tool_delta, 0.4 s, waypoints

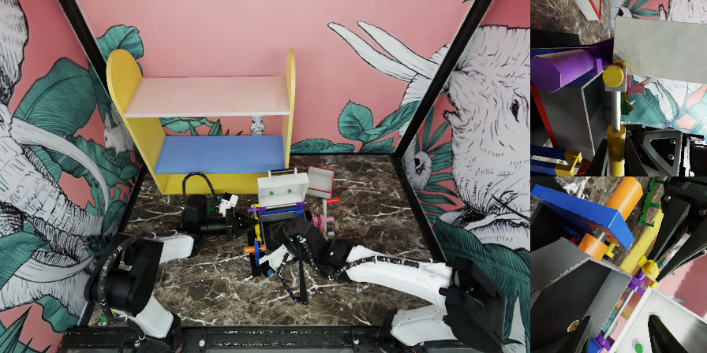R 35 723 378, -48 59 65, -56 -78 30, 48. L -39 731 415, 97 18 19, 18 -98 -1, 13. Camera 878, 0 77 64, 100 0 0

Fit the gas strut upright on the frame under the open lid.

R500500500500500500501 L499499502500496499487
